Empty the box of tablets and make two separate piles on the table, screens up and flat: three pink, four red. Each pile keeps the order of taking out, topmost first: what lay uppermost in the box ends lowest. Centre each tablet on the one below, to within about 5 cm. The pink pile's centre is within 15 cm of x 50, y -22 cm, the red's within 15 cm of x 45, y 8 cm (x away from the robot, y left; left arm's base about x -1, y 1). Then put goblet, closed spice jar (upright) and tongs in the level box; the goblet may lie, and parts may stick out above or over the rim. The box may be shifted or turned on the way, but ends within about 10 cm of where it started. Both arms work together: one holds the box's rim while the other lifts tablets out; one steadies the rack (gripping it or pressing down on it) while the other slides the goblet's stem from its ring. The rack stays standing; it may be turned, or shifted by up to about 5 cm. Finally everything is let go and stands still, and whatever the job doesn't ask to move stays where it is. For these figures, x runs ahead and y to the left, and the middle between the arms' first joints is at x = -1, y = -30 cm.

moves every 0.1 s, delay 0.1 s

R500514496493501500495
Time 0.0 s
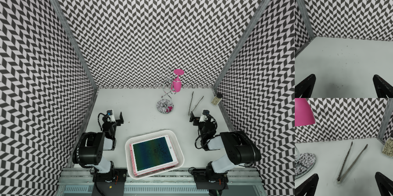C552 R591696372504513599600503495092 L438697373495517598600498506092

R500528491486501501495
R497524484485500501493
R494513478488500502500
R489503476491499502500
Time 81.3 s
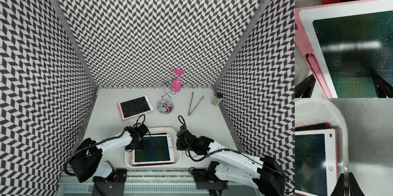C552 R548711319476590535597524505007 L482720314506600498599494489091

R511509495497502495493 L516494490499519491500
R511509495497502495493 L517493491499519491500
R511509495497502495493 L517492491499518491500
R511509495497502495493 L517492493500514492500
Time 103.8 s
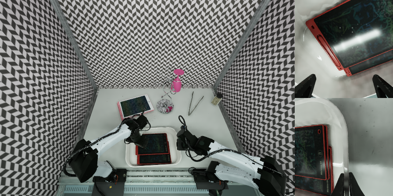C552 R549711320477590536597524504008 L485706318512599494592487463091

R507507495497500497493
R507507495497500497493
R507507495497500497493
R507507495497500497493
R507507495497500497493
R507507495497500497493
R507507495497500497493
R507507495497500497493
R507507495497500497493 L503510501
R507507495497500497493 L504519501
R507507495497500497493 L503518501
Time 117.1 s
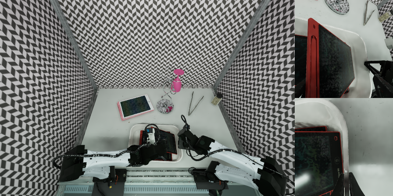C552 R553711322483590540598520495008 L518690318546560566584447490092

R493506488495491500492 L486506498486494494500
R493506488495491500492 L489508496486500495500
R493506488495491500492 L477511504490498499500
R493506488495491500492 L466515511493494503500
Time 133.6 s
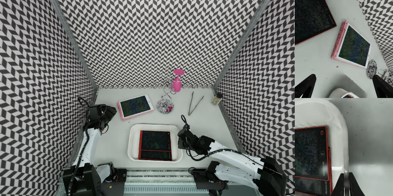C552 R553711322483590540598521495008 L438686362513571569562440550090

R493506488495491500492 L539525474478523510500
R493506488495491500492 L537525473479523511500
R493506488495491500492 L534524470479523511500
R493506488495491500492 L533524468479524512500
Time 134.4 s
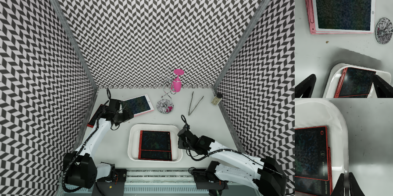C552 R553711322483590540598521495008 L466689356529586542588459523090

R493506488495491500492 L523523459482524515500
R493506488495491500492 L521522459482525515500
R493506488495491500492 L518523457482525516500
R493506488495491500492 L516523457483525516500
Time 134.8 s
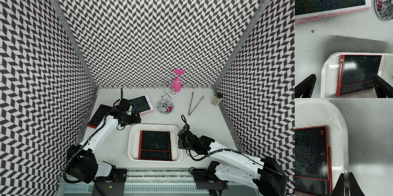C552 R553711322483590540598521495008 L478691349531591528594467502090

R493506488495491500492 L514524455483525516500
R493506488495491500492 L512524454484525517500
R493506488495491500492 L509525455484525517500
R493506488495491500492 L505524457485523517500
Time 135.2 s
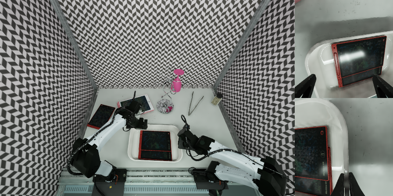C552 R553711322483590540598521495008 L488694341528595513595475480090

R493506488495491500492 L498521463487518515500
R493506488495491500492 L492522468489514514500
R493506488495491500492 L488522472490511513500
R493506488495491500492 L487524473490510513500
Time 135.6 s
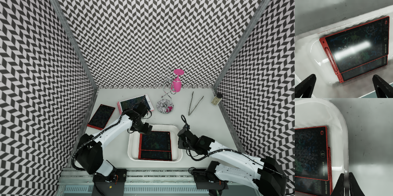C552 R553711322483590540598521495008 L493697335524597505591479465090

R493506488495491500492 L486526473489509513500
R493506488495491500492 L485526474490508513500
R493506488495491500492 L485525476490507512500
R493506488495491500492 L485523477491506512500
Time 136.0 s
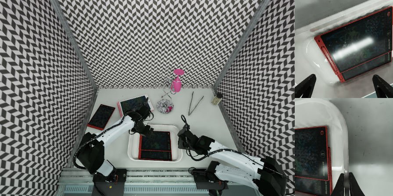C552 R553711322483590540598521495008 L494700332522598502589481459090

R493506488495491500492 L485523477491506512500
R493506488495491500492 L485522477491506512500
R493506488495491500492 L484520478491505511500
R493506488495491500492 L483518480491504511500
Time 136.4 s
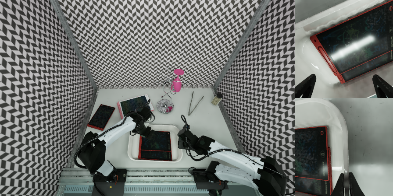C552 R553711322483590540598521495008 L495702331521598501588482456090

R493506488495491500492 L482516481491503511500
R493506488495491500492 L482516481491503511500
R493506488495491500492 L482515481491503511500
R493506488495491500492 L482515481491503511500
R493506488495491500492 L483513481492502510500
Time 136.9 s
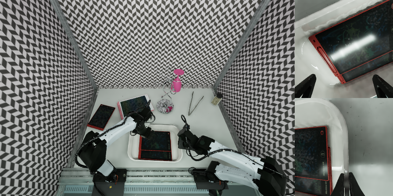C552 R553711322483590540598521495008 L495704330519598499588483455090

R493506488495491500492 L485509484493501508500
R493506488495491500492 L489504489495501505500
R493506488495491500492 L493501494497500503500
R493506488495491500492 L496500497
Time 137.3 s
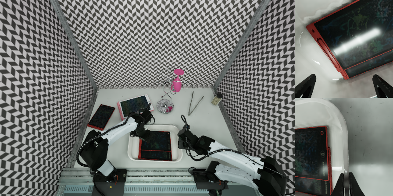C552 R553711322483590540598521495008 L492707327513599494588486454090

R493506488495491500492 L498500499
R493506488495491500492
R493506488495491500492
R493506488495491500492
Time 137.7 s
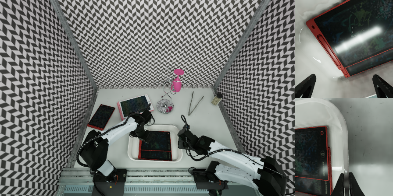C552 R553711322483590540598521495008 L491707326511599492588487454090

R493507487495491500492 L501511501
R493508486495491500492 L502520501
R494508486495491500493 L502520501
R494508486495491500492 L504519504
R494509486495491500492 L506515506503500497500
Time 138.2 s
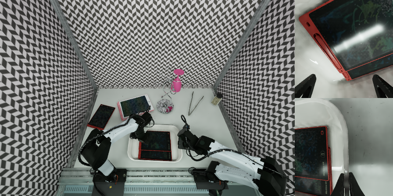C552 R553711322483590540598521495008 L490712324509599490588487455090

R494509485495491500492 L506516506503500497500
R494509485495491500492 L505513505502500498500
R495509485495491500492 L505510505502500498500
R495509485494491499493 L505508505502500498500
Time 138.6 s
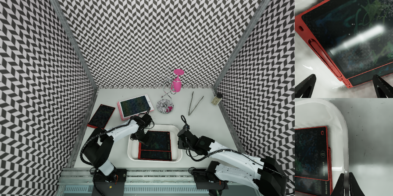C552 R552711322483590540598521495008 L490717325510599491588487455090

R495509485494491499493 L504509504
R495509485494491499493 L504510503
R495509485494491499493 L503510503
R495509485494491499493 L503508503
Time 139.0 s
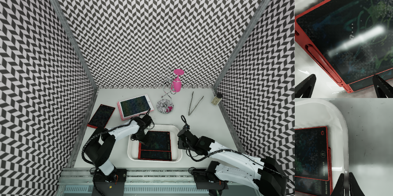C552 R552711322482590540598521495008 L490719325510599491588487455090

R495509485494491499493 L504505503
R495509485494491499493 L504502504
R495509485494491499493 L503501503
R495509485494491499493 L503501502
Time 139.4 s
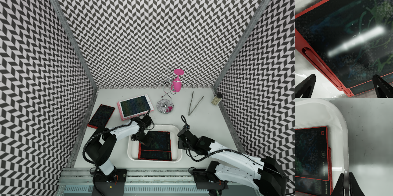C552 R552711322482590541598521495008 L490721325510599491588487455090

R495509485494491499493 L502501502
R495509485494491499493 L502501502
R495509485494491499493 L502500501
R495509485494491499493
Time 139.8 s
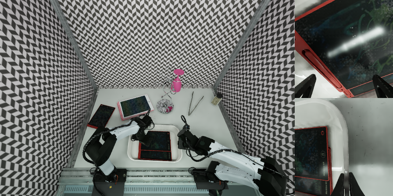C552 R552711322482590541598521495008 L491721326511599492588487455090

R495509485494491499493
R495509485494491499493
R495509485494491499493
R495509485494491499493
R496509485494491499493
R495509485494491499493 L501500500
R496510485494491499493 L501501500
R496509485494491499493 L503501500
R496509485494491499493 L505500500
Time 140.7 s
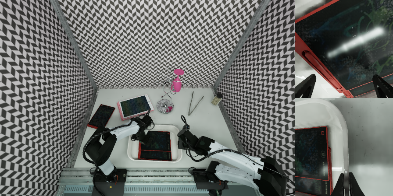C552 R552711322482590541598521495008 L491722326511599492588487454090

R496509485494491499493 L507500500
R495509485494491499493 L508499501
R495509485494491499493 L510497503
R496509485494491499493 L511496504
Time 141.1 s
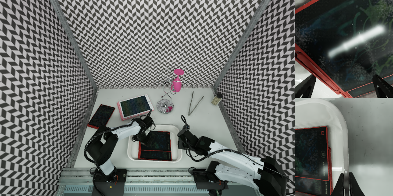C552 R552711322482590541598521495008 L492723324510599491587487453090

R496509485494491499493 L513494505502498498500
R496509485494491499493 L514494505502498498500
R495509485494491499493 L516494505502498498500
R496509485494491499493 L519495505
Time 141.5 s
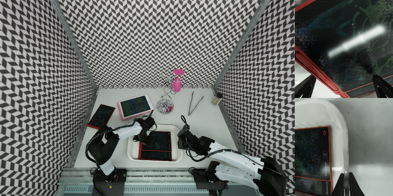C552 R552711322482590541598521495008 L494723324509599492588488453090

R496509485494491499493 L519495503
R496509485494491499493 L518495500
R496509485494491499493 L518496498
R496509485494490499493 L519496497500499497500
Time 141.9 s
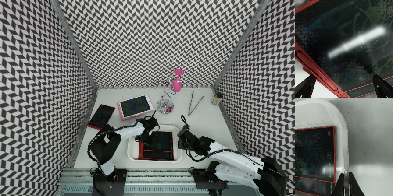C552 R552711322482590541598521495008 L497722324508599493588490453091

R496509485494490499493 L519496497500499497500
R495509485494491499493 L518495498500499497500
R496509485494491499493 L517495498500498496500
R496509485494491499493 L517495498500498496500
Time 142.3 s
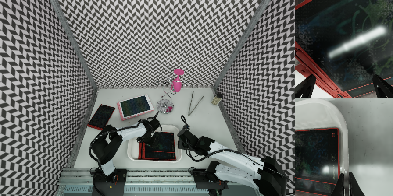C552 R552711322482590541598521495008 L499723323507600494588491453091

R496509485494491499493 L520495497499499495500
R495509485494490499493 L521495497499500495500
R496509485494491499493 L520495500500500494500
R496509485494491499493 L519495501500500493500
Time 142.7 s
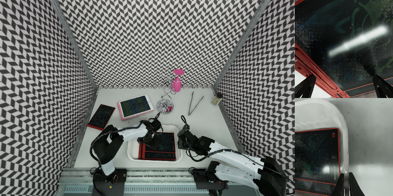C552 R552711322482590541598521495008 L500723321504600493589493454091

R496509485494491499493 L519494503500500492500
R496509485494491499493 L519494503500500492500
R495509485494490499493 L519495503500500492500
R496509485494491499493 L519494503500500492500
R495509485494490499493 L518495503500500492500
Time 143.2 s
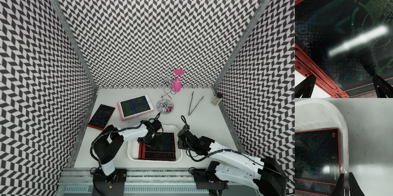C552 R552711322482590541598521495008 L500723321504600493589493455091

R495509485494491499493 L518495503501501493500
R496509485494491499493 L517495504501501493500
R496509485494491499493 L516495505502501493500
R496509485494490499493 L516495506503501493500
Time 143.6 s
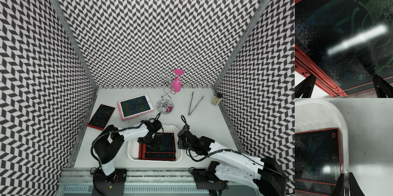C552 R552711322482590541598521495008 L500723320504599491589492456091

R496509485494490499493 L515496507503501493500
R495509485494490499493 L515496507503501493500
R495509485494490499493 L515496507504502493500
R496509485494490499493 L515496508504502493500
R496509485494490499493 L515496508504502493500
R495509485494490499493 L515496508504502493500
R495509485494490499493 L515496508504502493500
R495509485494490499493 L515496508504502493500
R496509485494490499493 L517495506502502492500
R495509485494490499493 L518494504501502491500
R495509485494490499493 L518492507503501490500
R496509485494490499493 L518490511505500491500
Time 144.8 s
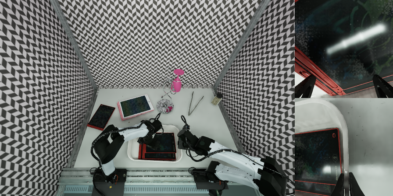C552 R552711322483590541598521495008 L501722319505599489590491457091

R496509485494490499493 L522485518511498489500
R495509485494490499493 L526480525517496487500
R495509485494490499493 L527475527524496485500
R495509485494490499493 L527469531531496483500
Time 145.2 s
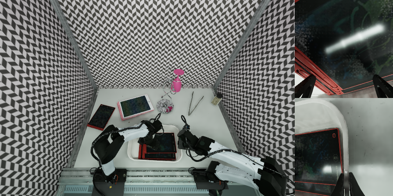C552 R552711322483590541597521494008 L502722319506599490591491459091

R494509484494489499493 L527466530535496481500
R494509484493489499493 L528465529536496479500
R494509484493488499493 L527467528536496478500
R494509484493488499493 L527466528536495477500
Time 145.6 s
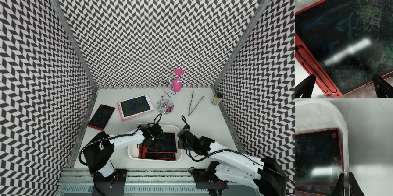C552 R553711322483590541597521493008 L502718319511599508591493458091

R493509484493488499493 L527464528535495476500
R493509484493488499493 L527461528535494476500
R493509484493488499493 L527460527534492474500
R493509484493488499493 L526458526533490472500
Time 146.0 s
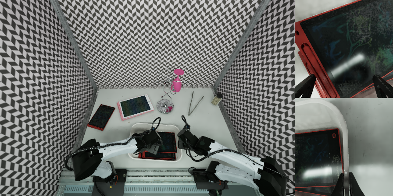C552 R553711322484590541597521493008 L503715319522592532590494457091

R493509484493488499493 L524461522527487471500
R493509484493488499493 L522463517522485470500
R493509484493488499493 L518465515515483471500
R493509484493488499493 L514467512509482473500
